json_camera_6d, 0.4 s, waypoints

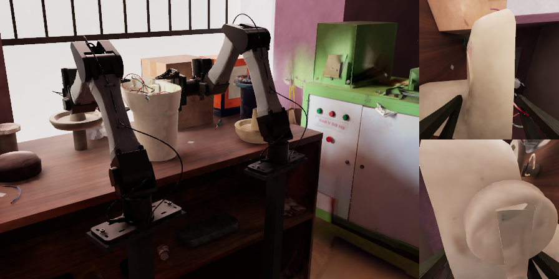R -170 -159 1407, -84 18 -51, -1 94 35, 91. L -266 -145 1352, 82 -17 55, 3 -94 -34, 91. Camera 488, 0 -95 -32
{"right": {"position": [-0.170, -0.159, 1.407], "rotation": [-0.542, -0.301, 0.785, -0.012, 0.936, 0.351], "gripper": 0.091}, "left": {"position": [-0.266, -0.145, 1.352], "rotation": [-0.575, -0.299, 0.762, 0.031, -0.938, -0.344], "gripper": 0.091}}

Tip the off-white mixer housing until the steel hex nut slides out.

{"right": {"position": [-0.161, -0.158, 1.413], "rotation": [-0.516, -0.278, 0.810, 0.002, 0.946, 0.325], "gripper": 0.092}, "left": {"position": [-0.273, -0.143, 1.364], "rotation": [-0.578, -0.264, 0.772, 0.014, -0.949, -0.315], "gripper": 0.092}}
